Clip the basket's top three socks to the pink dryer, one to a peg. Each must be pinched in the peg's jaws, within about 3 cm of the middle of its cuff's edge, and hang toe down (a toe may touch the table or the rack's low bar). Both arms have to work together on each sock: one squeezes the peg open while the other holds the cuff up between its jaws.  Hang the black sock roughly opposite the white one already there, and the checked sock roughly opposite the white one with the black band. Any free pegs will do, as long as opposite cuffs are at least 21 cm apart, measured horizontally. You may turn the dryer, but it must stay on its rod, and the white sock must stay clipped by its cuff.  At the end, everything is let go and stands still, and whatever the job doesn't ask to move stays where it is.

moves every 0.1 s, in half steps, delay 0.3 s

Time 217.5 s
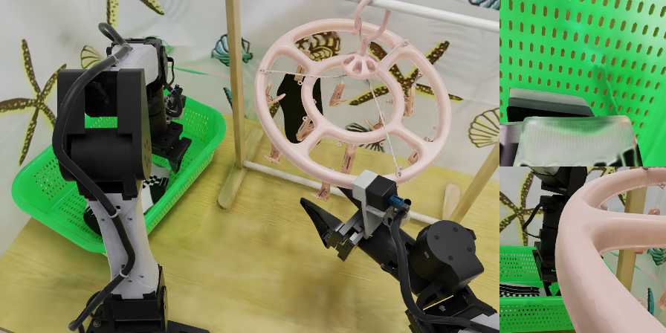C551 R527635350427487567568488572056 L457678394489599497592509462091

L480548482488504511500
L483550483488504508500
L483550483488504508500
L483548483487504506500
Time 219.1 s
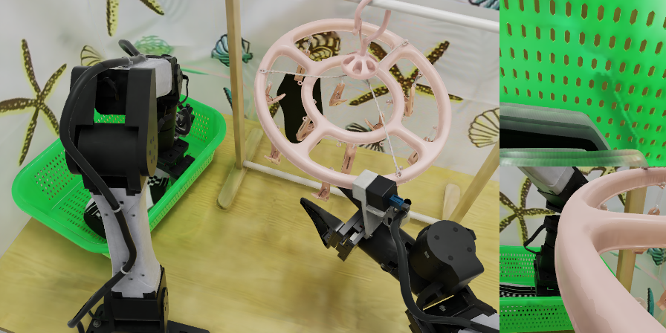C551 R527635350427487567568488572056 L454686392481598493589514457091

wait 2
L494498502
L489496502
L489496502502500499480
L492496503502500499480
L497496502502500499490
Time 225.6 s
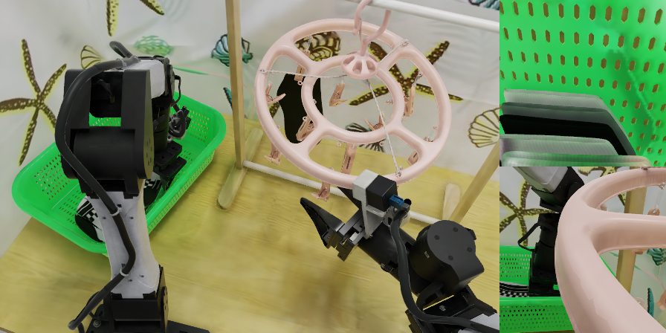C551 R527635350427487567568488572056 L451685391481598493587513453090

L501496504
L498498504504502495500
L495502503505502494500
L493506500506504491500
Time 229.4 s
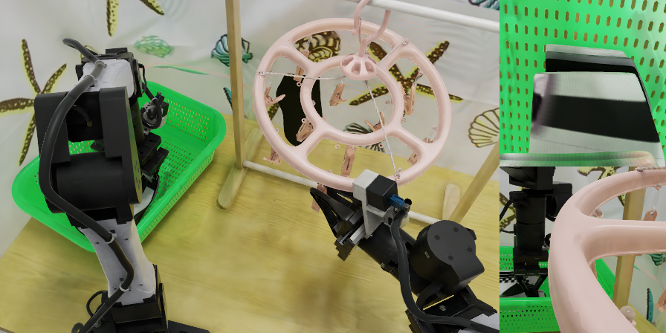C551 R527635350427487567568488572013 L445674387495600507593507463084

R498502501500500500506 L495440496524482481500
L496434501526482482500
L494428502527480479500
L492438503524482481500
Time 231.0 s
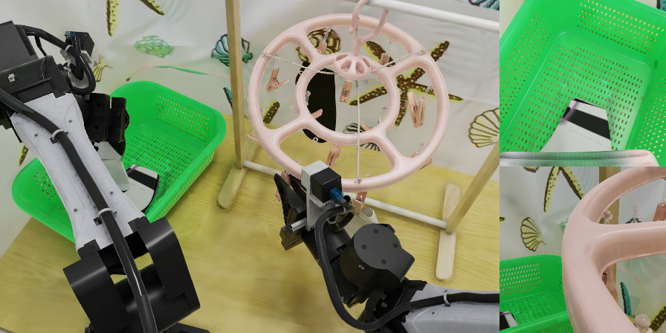C551 R514635358458488590591498542013 L446630377516568571599493485084

R498502518497528502500 L580506496513528484500
R495506518496530501500 L582504492515532483500
R494504519494532502500 L586504491515536483500
R493504515496524501500 L570506493510530483500
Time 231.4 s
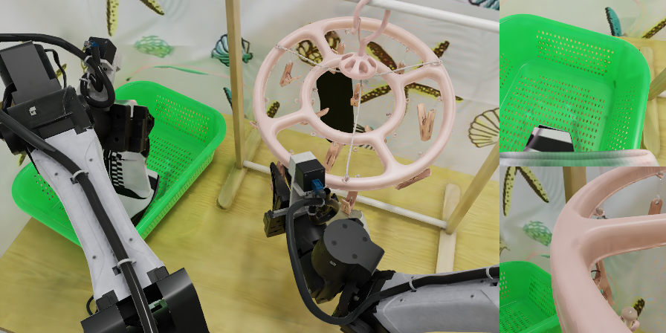C551 R513635362473489596596501528013 L458628376528558576595493471084

R500506507496516498500 L575506492510534483500
R503506501498510497500 L581504490513540484500
R499504498 L595506486512546482500
R496506498 L595506483512548482500
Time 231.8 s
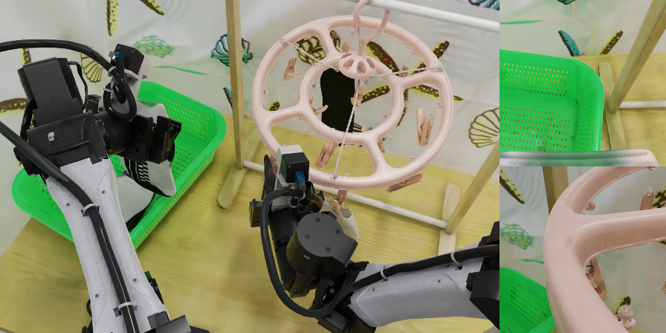C551 R512635364483490598598503518013 L467627375540550576590493457084

R496506498 L591514481511550480500
R494504499 L587522481511550480500
R496502498 L584536481509550482500
L582546478509550482500
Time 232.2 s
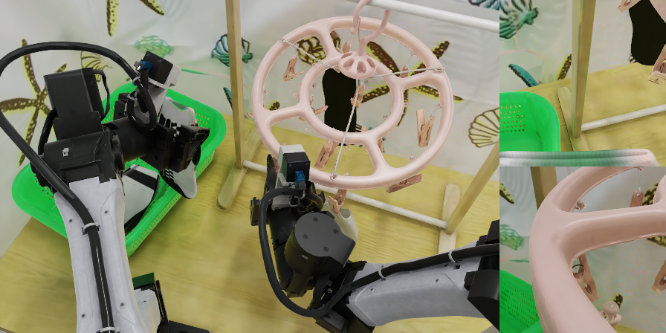C551 R513635364485490598599503515013 L480627373560539570577497436084

L573564479506548481500
L565578477505546482500
L548566479497534485500
L542572480495532486500
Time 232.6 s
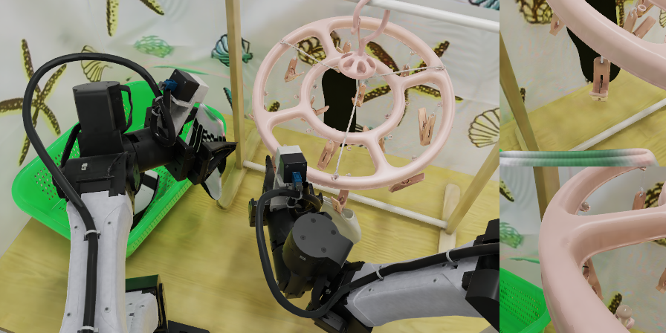C551 R513635364485491598599502515013 L491632372577527557559503419084

L540578484500532486500
L532570483492526488500
L533572477486526490500
L534564479496528491500
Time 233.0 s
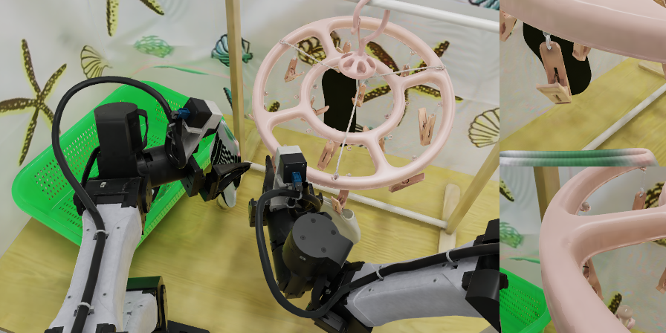C551 R512635364485491598599502515013 L497641372587517547545511412084

L543568470496534491500
L545568464489536491500
L544552462490534492500
L539540461489530495500
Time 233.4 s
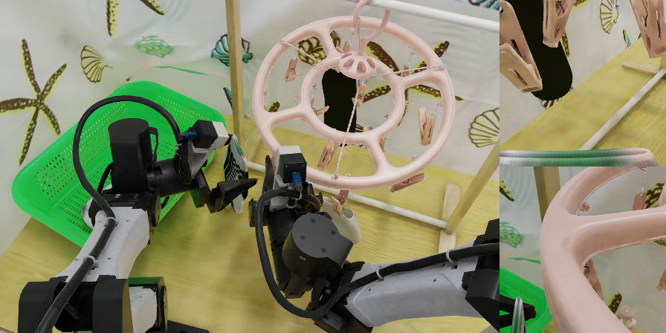C551 R512635364485491598599502515013 L502650372592513536535513407084

L534532462488526496500
L531524467491524497500
L526524470491520497500
L524526471489518498500
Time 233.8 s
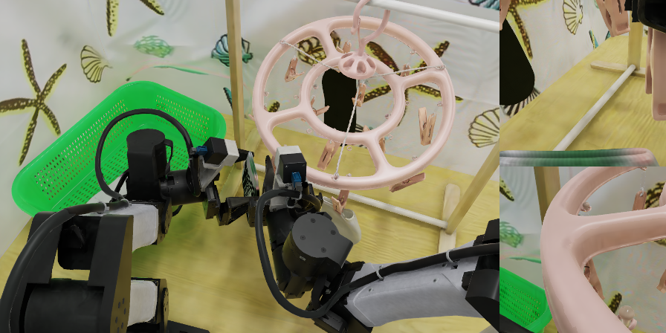C551 R512635364485491598599502515013 L508655368597511523521513403084

L521528471487518499500
L521528471487516499500
L520528472487516499500
L516526477484512499500
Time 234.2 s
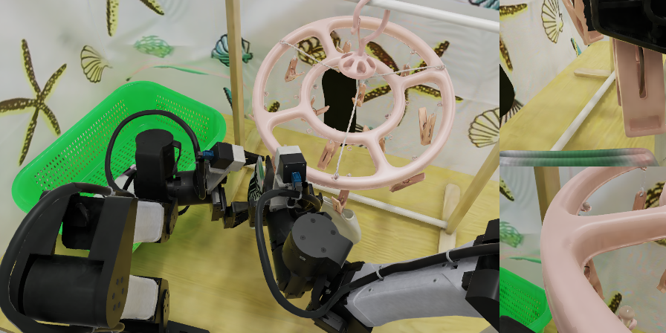C551 R512635364485491598599502515013 L511656367598509516514516402084

L510526479483508500500
L506524481481506501500
L506524481481506501500
L506520484486506500500
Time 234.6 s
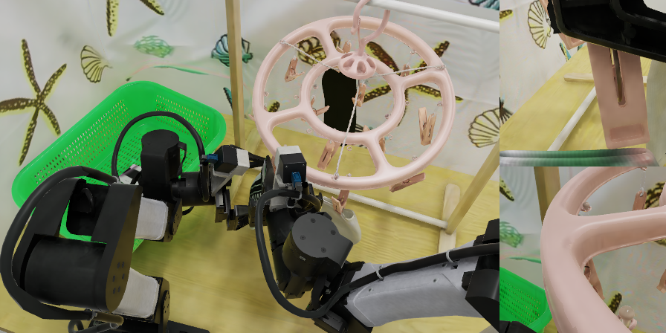C551 R512635364485491598599502515013 L512656365599508511510518402084

L506518484486506500500
L505514487490504500500
L504506492496504501500
L502504496
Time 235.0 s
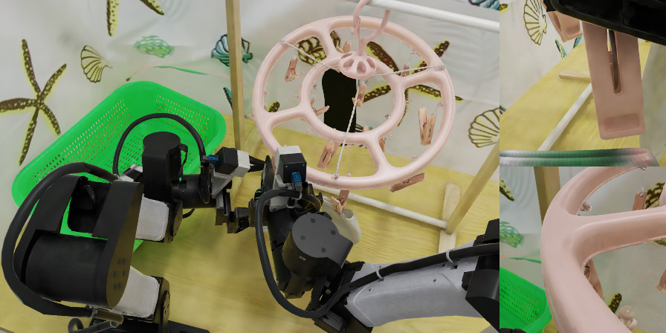C551 R512635364485491598599502515013 L513658364599509510509513401084

hold
L501496502
L501496502
L501496502
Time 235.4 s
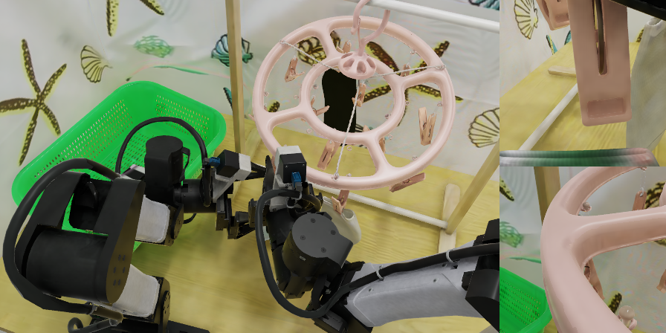C551 R512635364485491598599502515013 L513660363599510508507509401084

L499496503
L499496503
L499494503
L499494503
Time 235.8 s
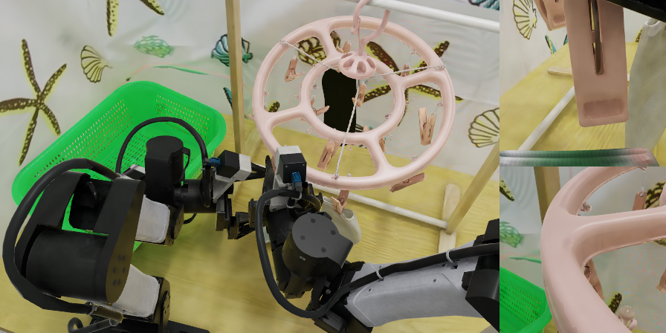C551 R512635364485491598599502515013 L513660363599510508507509401084

L501494504
L501494504
L501496504
L499496503
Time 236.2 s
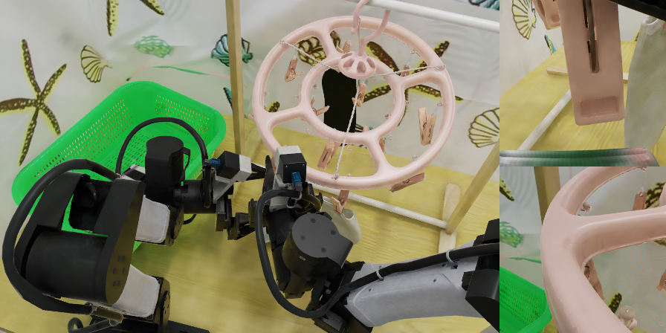C551 R512635364485491598599502515013 L513660363599510508507510401084

hold
hold
hold
hold
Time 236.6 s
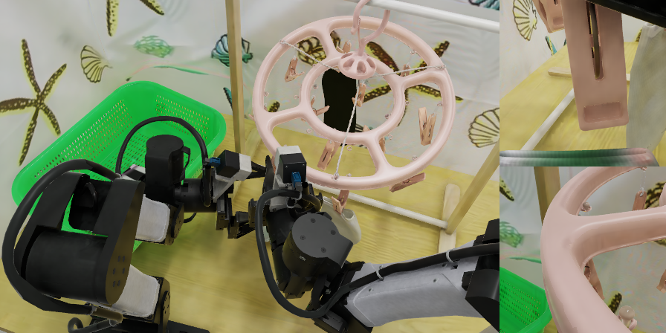C551 R512635364485491598599502515013 L513659363599509508507510401084

hold
L500496500
L501490497
L502486499
L502484499
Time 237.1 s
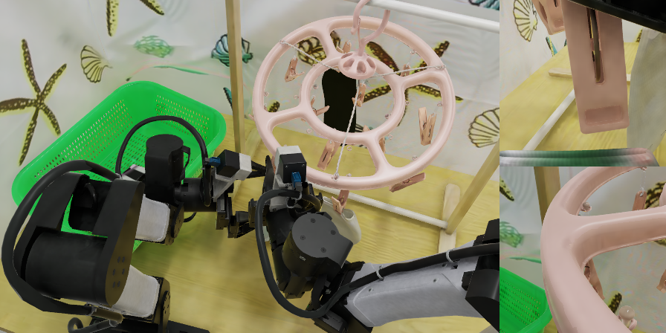C551 R512635364485491598599502515013 L513659363599510508507510401084

L502484499
L502486499
L503484498
L504486499
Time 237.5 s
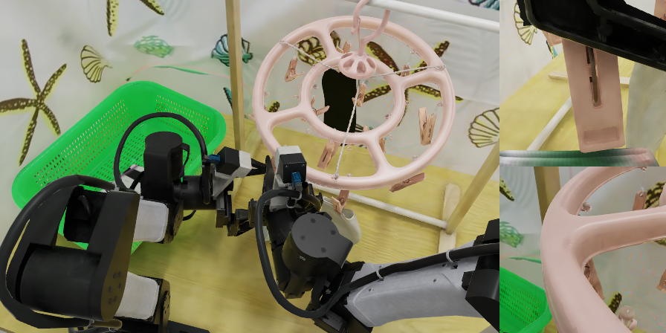C551 R512635364485491598599502515013 L513656363599509508507511401084

L504486499
L503486501
L503486501
L504486502
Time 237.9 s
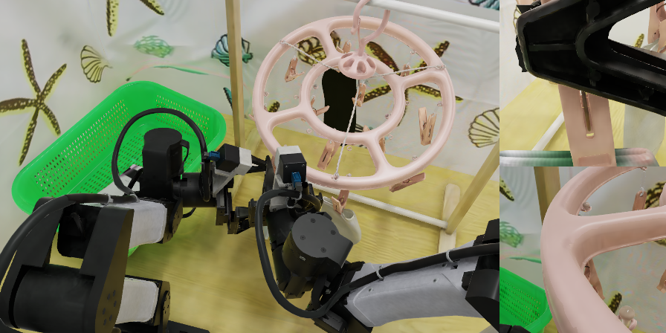C551 R512635364485491598599502515013 L514653362599509507506512401084

L502492503
L501498504496496501500
L501500504496496501500
L501502504496496501500
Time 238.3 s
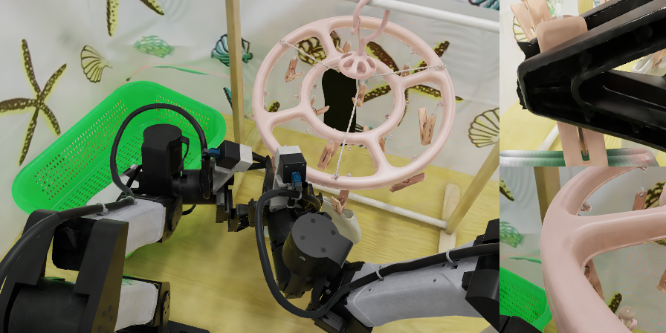C551 R512635364485491598599502515013 L514651361599509507505513401084

L502502506496496501500
L502504506494496502500
L501504504
L501502504
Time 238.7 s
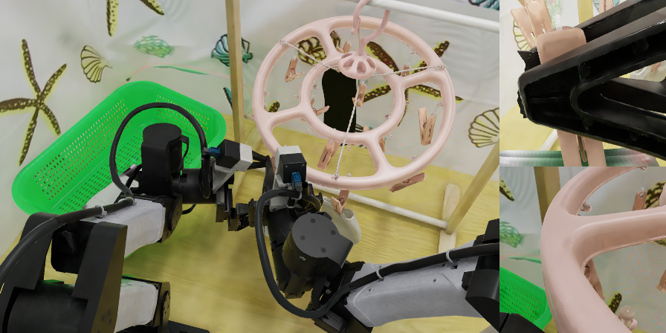C551 R512635364485491598599502515013 L514651361599509507506512401084

hold
hold
hold
hold
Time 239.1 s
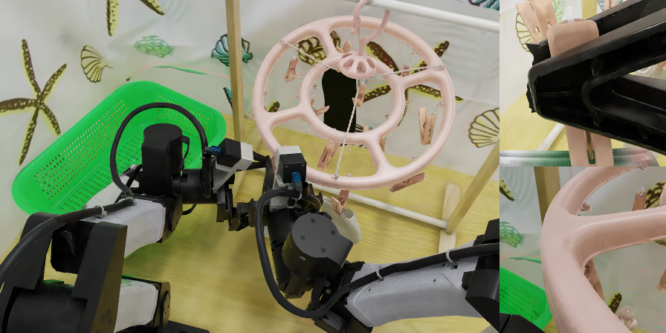C551 R512635364485491598599502515013 L514651362599510508507510401084

hold
R500500500500500500529
R500500500500500500529
R500500500500500500515
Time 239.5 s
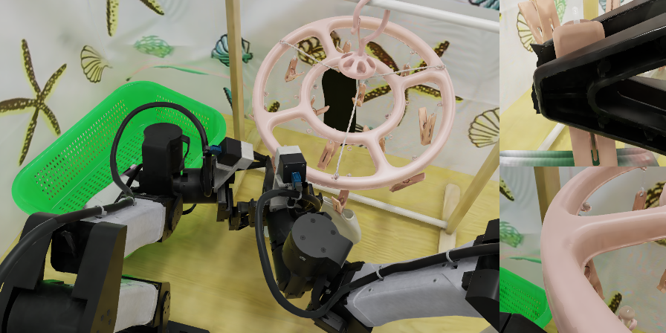C551 R512635364485491598599502515013 L514651362599510508507510401084

R496502501
R493502500
R493502500
R500506471 L501498497502502499514
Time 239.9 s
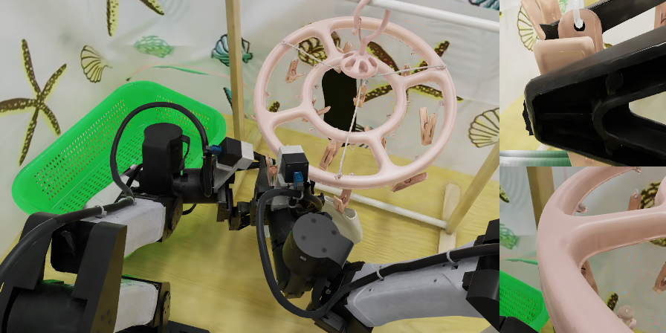C551 R513635364487490599599503513040 L514652362599510509508510401084

R504508442 L501498497502502499508
R505510443 L501498497501502497506
R524504442502500499500 L482496498494486502500
R536496436503500501500 L461500496483470507500
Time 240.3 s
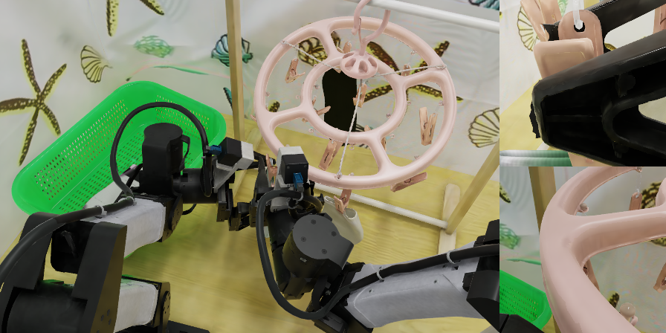C551 R512636360484491598599503517040 L514652362599510509508510401090

R547494427502486499500 L447494500485458510500
R553486432502474499500 L440492512491450511500
R564480439502466503500 L440492522492448513500
R559476437504456509500 L439488528493448515500
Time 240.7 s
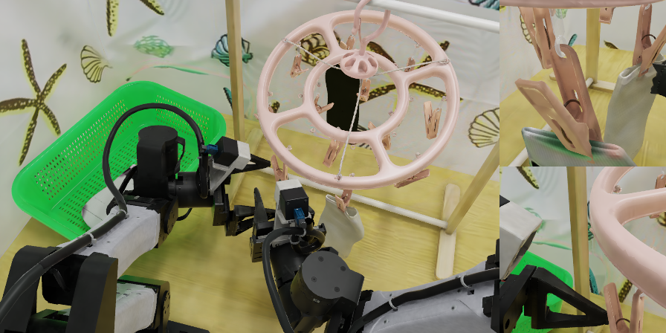C551 R514639347473493596596497526040 L509650359597514519519500402091

R563478447498460511500 L441486531493452515500
R566478459492468510500 L446486530496456515500
R573472469490476514500 L449488528496462515500
R576464484485492513500 L446488527493460517500
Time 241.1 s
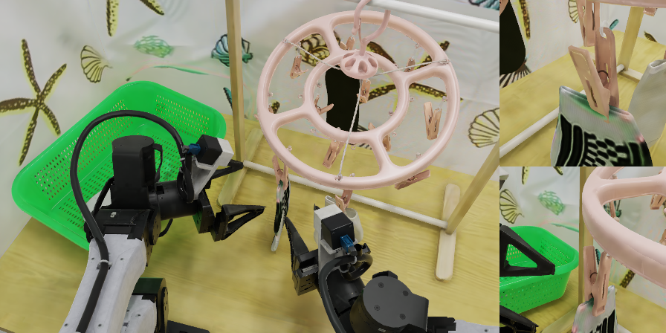C551 R526640337455499589589492545040 L500648360589522540543492410091

R576444494484506516500 L439486528491458518500
R557438497490508517500 L449488525497466517500
R560446510495520518500 L445490526495466518500
R572456520497530514500 L439496525488464518500
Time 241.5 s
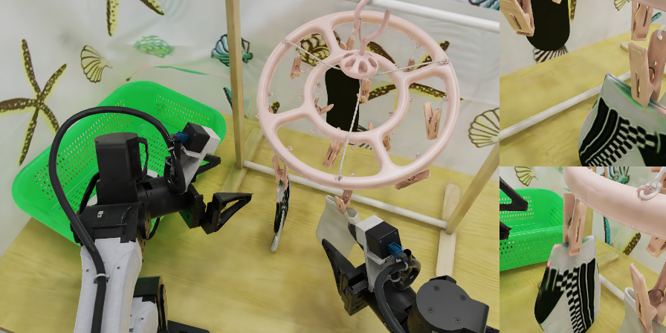C551 R538643335453513587587492548040 L494646362580531552558487419091

R564460519500528514500 L448498524491470516500
R569458518505532514500 L446504527488470518500
R577462520506536513500 L441510526479468519500
R570462517508532512500 L445510526483472517500
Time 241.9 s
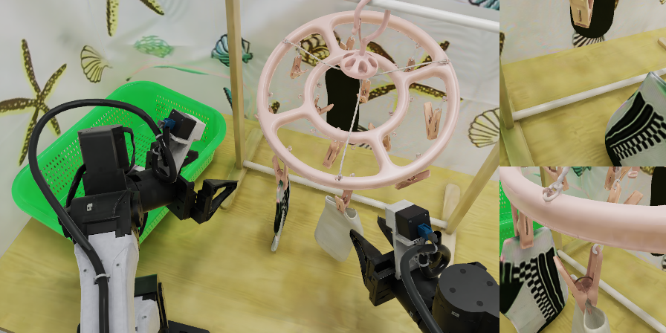C551 R547641338465518592593496537040 L487643365568539562571486431091

R563458525521530512500 L437514529480472521500
R559458532532528512500 L430522529472470522500
R560472544539532507500 L420528536467470525500
R556500549536530499500 L414534537464472529500
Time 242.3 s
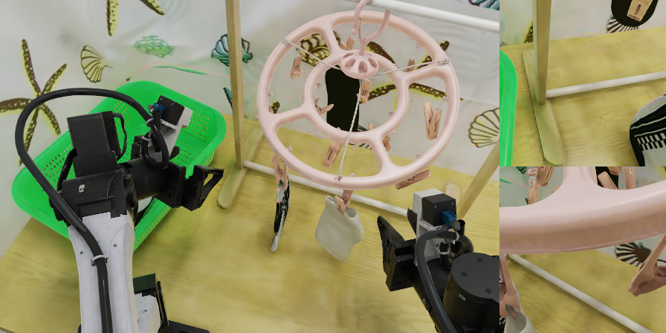C551 R557639342481517597598498520040 L480644367558550565580482443091

R536506545521520495510 L412538534461476532500
R520514542503510491510 L411538532461478534500
R506510540497504492500 L411538532461482534500
R505502535 L408538529459484536500
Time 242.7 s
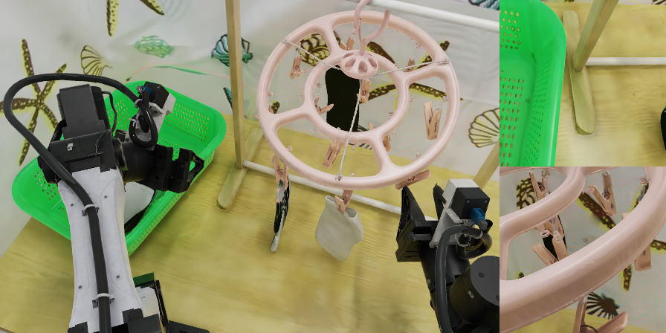C551 R566634350497492600600503503045 L470647372543568559589479459091

R507502534 L407538528459488536500
R509498535 L407540528456490535500
R510496522503504498461 L413540526457496537500
R510494510503504498461 L418544522456500535500
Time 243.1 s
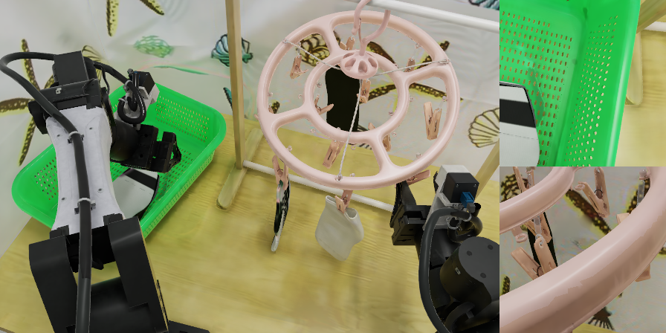C551 R566636357497495600600501503050 L457653379528588539594482472091

R510484500506504498481 L434560521458508534500
R513484498506504498500 L448574524461514532500
R514484500506504498500 L464568515469516526500
R513484498506506498500 L476570511473518524500
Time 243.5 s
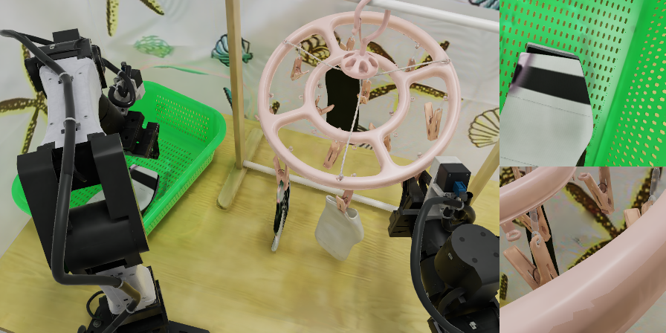C551 R565637359496496600600500504016 L447660384515597518597490476091

R509486499506504498506 L485572517477522523500
R506486498506504501500 L492580520477524523500
R482490481 L490556510483518517500
R459492462 L486530500489512512500
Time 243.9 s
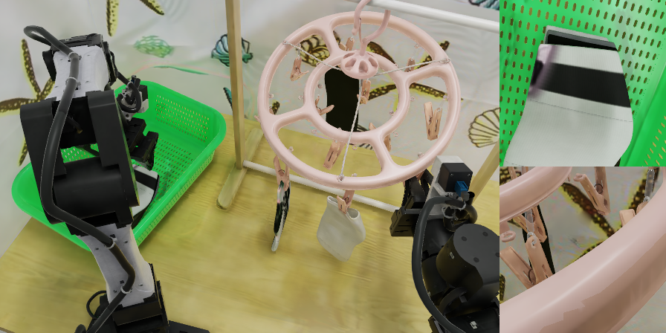C551 R566636359497495600600500503016 L445670387508600504595494471091

R463496465502506499500 L484510499495508511500
R470502470500516500500 L487508499497506507500
R465508473497520499500 L490508500497506507500
R474514479496518498500 L490508500498506504500
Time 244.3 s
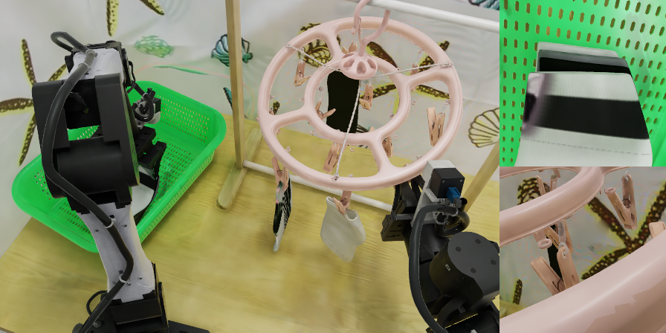C551 R558634355492492599600500508016 L446676388503600497594496466091

R473524489493522493500 L493508500498504504500
R460518491495522496500 L494506499
R462526494492518491500 L496504498
R461526500490518490500
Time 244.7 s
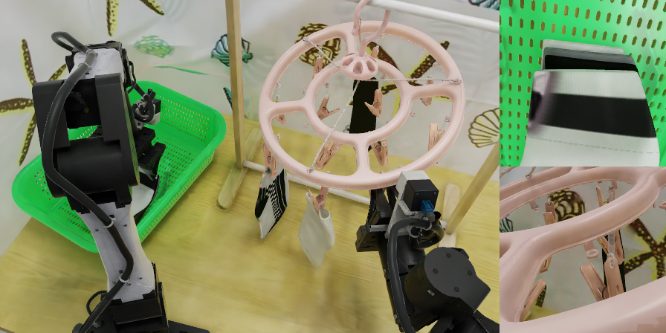C551 R550631351494489599600503507016 L445677388501600496593498464091

R452504504498516497500
R455502505498512497500
R449504514495510493500
R442498521498508497500
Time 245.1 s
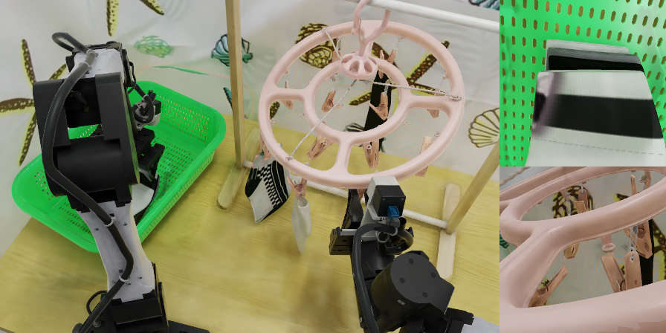C551 R541634351498490600600502502016 L444677389500600496593498463091

R446490517
R444496524499504498500
R441492531
R437492539
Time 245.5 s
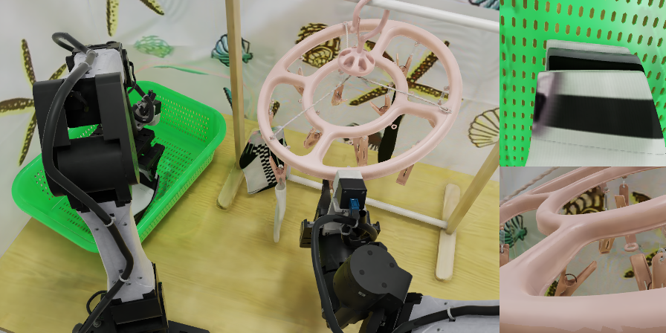C551 R530636355501493600600497498016 L444677389500600496593498463091

R447496539501504502500
R467496525502502503521
R484496516501502502521
R495496506500500500512
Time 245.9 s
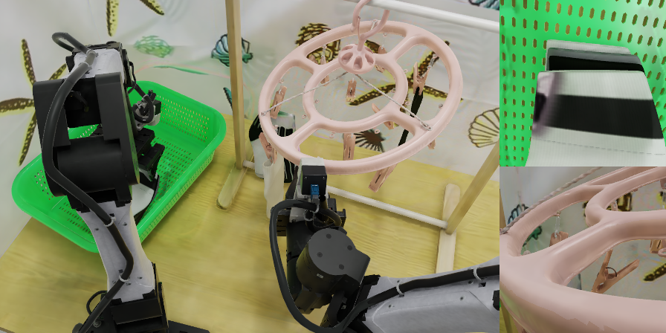C551 R522636360502492600600498497016 L444677389500600496593498463091

R493494505
R495494503
R495496503
R493502476498498501500
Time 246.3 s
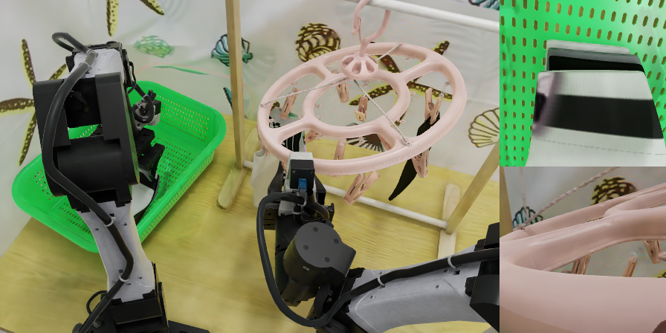C551 R520636361503492600600498497036 L444677389500600496593498463091

R493510447496494501500
R498512423494492502500
R512514412494492502500
R529508412492490503500
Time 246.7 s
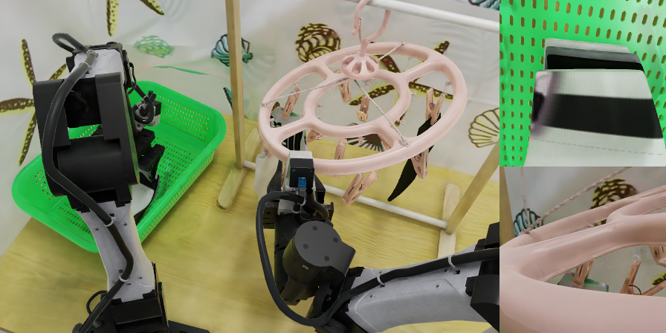C551 R519635359501492600600498499036 L445677388500600496593498463091

R540504414492486498500
R546492419495484506500
R558488433494482509500
R564494449495480506500
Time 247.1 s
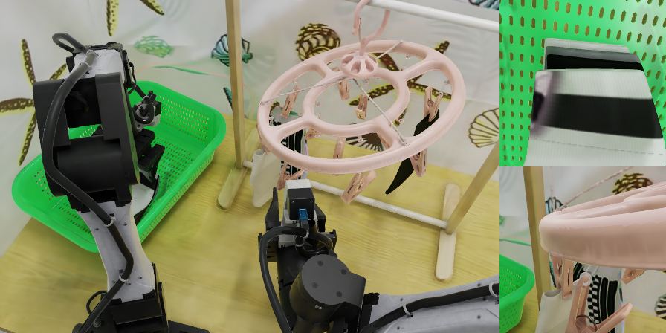C551 R519635345491496600599494509036 L445677388500600496593498463091

R560492464496482512500
R549496476496490512500
R536506485496494505500
R528508488496498505500
